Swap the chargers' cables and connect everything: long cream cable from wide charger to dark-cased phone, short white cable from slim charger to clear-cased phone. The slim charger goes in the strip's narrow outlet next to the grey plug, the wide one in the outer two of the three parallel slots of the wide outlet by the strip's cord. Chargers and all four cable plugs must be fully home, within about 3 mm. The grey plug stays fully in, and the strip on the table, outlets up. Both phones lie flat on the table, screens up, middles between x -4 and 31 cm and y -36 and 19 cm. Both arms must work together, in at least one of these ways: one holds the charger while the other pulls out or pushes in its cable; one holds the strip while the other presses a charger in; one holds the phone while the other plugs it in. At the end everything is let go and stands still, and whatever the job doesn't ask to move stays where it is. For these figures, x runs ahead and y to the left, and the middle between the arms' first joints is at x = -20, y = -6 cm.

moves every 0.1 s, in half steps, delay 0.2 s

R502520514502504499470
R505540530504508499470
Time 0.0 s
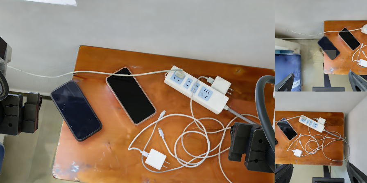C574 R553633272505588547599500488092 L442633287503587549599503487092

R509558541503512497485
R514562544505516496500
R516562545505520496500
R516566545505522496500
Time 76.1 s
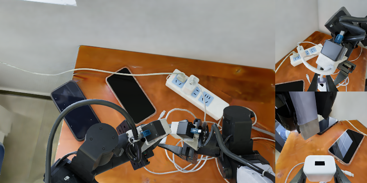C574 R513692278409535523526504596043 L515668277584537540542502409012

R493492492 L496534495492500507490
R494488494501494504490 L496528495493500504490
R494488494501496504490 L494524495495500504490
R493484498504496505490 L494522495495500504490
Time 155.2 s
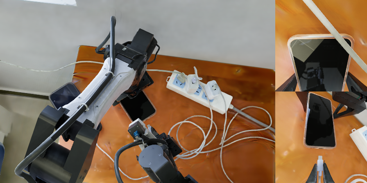C574 R508706284483564575580464549009 L492710313496600505585501552079

R508506506
R506502505
R504498505
R504494505
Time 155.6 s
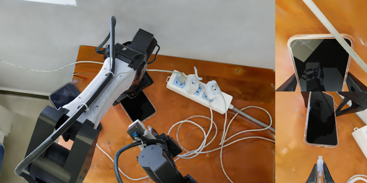C574 R508708283484566574578463550009 L492710313496600505585501552079

R504494505
R504494505
R504494505
R504494505
R504496505
R501496504
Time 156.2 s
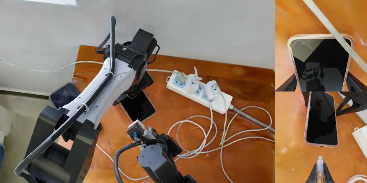C574 R508708283484566574578462550009 L492710313496600505585501553079

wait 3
R499500504
R500502506
R499504511500502500492
R497506511
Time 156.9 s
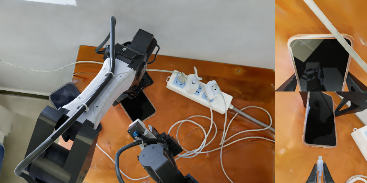C574 R509708284484565574578462550009 L492710313496600505585500553079

R496506508
R499506504
R499506503
R499506503
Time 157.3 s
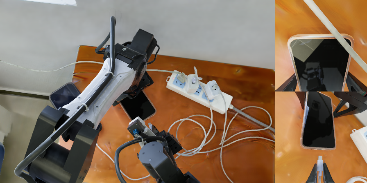C574 R508708285485565575578462549009 L492710313496600505585500553079

R499504503
hold
hold
hold
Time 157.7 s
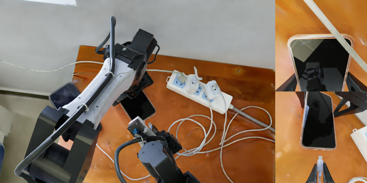C574 R508708286485565575578462549009 L492710313496600505585500553079

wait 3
R498502501
R494504502
R494504502
R492502502
R493500504
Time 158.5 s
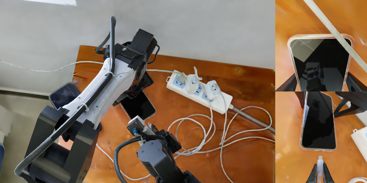C574 R508709286485565574578462549009 L492710313496600505585500553079

R491498505
R491500505
R492500507
R495500504
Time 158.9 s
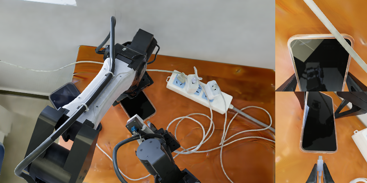C574 R507709287485565574578462549009 L492710313496600505585500553079

R496498501
R496498499
hold
hold
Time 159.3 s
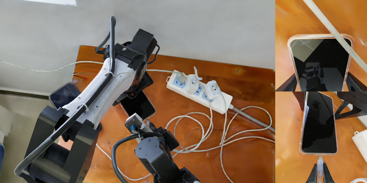C574 R507709288485565574578462549009 L491710313496600505585501553079

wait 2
R493496504501500504492 L508502493497500497490
R490492509504498505492 L517504486492502494490
R487488512506498506492 L523506478491502490490
R481484514507496508492 L530508476488504487490
R478480517509496510492 L537510470485506486490
R475476520510494512492 L545510463484506482490
R472474523512494513492 L553512456481506479490
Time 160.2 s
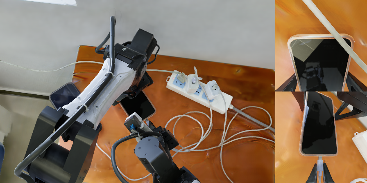C574 R506709288485565575579462549009 L491710313496600506585501553079

R468468527513494515492 L559514448478508475490
R470470524512494513492 L559514448478508475490
R472470519510494512492 L555514449478506477490
R472470519510494512493 L555514449478506477490
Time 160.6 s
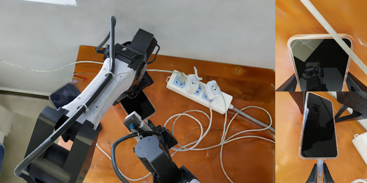C574 R506709289484563576579462548009 L492710313496600506586500552079

R472470519510494512492 L555514447476504478490
R472470519510494512493 L555514447476504478490
R474470518508494512493 L555514449476504478490
R479474515507494510493 L546512459481504481490
R483480512505496509493 L536510468485502486490
R483480512505496509493 L536510466485502486490
R488484508504496507493 L528508475488500489490
R490486507504496507493 L521506481491500490490
R493490504504498505493 L518506484491500492490
R493490504502498506493 L516506485492498494490
R496492501 L512504490494498495490
R498494501501498504493 L508504493497498497490
R499498498 L504502499497496499490
R501500497501498502493 L499502503500496500490
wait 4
R503500497
R501500496
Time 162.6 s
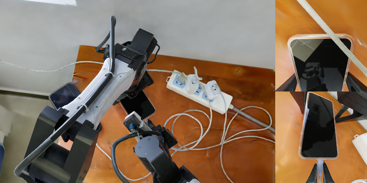C574 R506709290484563576579461548009 L492710313496600506586500551079

R501500496
hold
hold
hold
